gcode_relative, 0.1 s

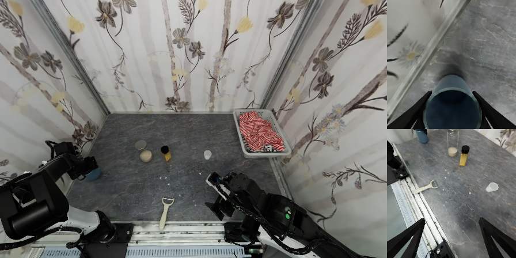R 112 -149 199, 40 57 -72, 82 -58 -1, 95. L 278 494 57, 32 22 -92, 57 -82 0, 73. Camera -58 -60 804, 63 -1 -77, -1 -100 1

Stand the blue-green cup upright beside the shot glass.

T1 G91 G1 X0.1 Y0.1 Z0.4 A0.0 B0.0 C0.0 S95.2
T2 G91 G1 X0.0 Y0.0 Z0.0 A0.0 B0.0 C0.0 S66.6
